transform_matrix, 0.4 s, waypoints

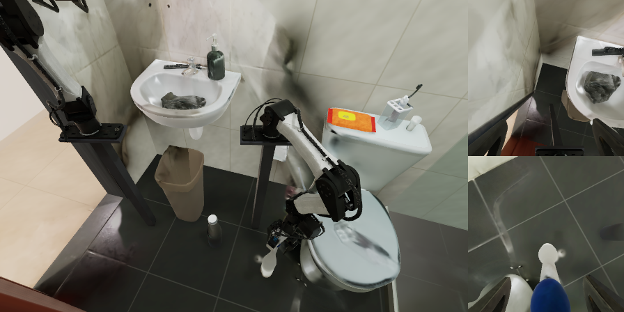R -245 -364 -377, -39 35 -85, 69 73 -2, 76. L 277 358 309, 45 0 -89, 0 -100 0, 94. Camera -578 -194 600, 63 1 -77, 2 -100 0
right matrix: -0.610 0.687 -0.395 -0.245 0.592 0.726 0.350 -0.364 0.527 -0.021 -0.850 -0.377; gripper: 0.076
left matrix: 0.891 -0.002 0.454 0.277 0.001 -1.000 -0.005 0.358 0.454 0.005 -0.891 0.309; gripper: 0.094

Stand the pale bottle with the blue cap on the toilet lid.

right gripper: 0.001
